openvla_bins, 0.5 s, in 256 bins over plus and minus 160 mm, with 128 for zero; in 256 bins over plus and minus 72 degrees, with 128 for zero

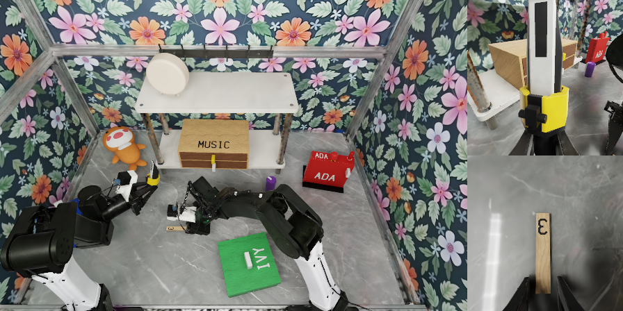R -154 247 927, -58 53 62, -1 -76 65, 29. L -268 101 882, 75 -44 49, 66 58 -48, 21. Camera 883, 1 -64 -76

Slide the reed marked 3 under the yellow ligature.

127 128 127 128 128 128 45 128 128 128 128 128 128 27
